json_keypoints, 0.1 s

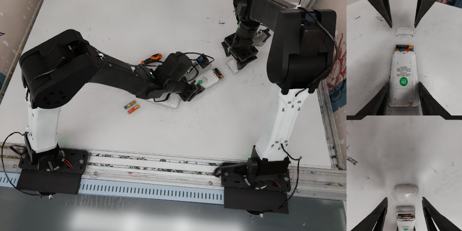R 400 -249 32, 0 -1 -100, -82 -57 0, 66. L 302 -119 19, 44 -61 -65, -81 -59 0, 54. Camera -112 -70 700, 39 3 -92, 8 -100 0
{"right": {"points": [399.8, -247.5, 151.9, 435.6, -224.2, 31.8, 365.2, -273.5, 32.0]}, "left": {"points": [249.5, -45.3, 97.9, 272.3, -140.8, 19.6, 332.5, -97.2, 19.2]}}

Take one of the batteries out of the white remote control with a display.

{"right": {"points": [377.1, -223.9, 166.3, 418.3, -205.5, 47.0, 347.5, -254.7, 46.2]}, "left": {"points": [251.3, -43.3, 95.1, 276.8, -132.5, 13.4, 325.0, -97.6, 12.0]}}
